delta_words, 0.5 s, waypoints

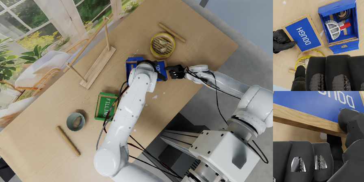R 195 1075 369, -89 -9 44, 9 -100 -2, 5, tips 4 -142 172, 6 -169 176, 3 -140 115, 13 -136 104, 23 -130 90. L 94 855 250, 48 81 -34, -29 51 81, 88, tips -67 99 180, -67 214 181, -9 137 114, 2 136 103, 13 133 91. Camera 1130, 1 98 20, 100 -1 0

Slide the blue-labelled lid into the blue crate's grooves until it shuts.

R left 22 down 3 tipnear 1 ccw 2 tipleft 1 close 5t500500500r500500500l500500500 L left 1 tipaway 0 open 2t500500500i500500500
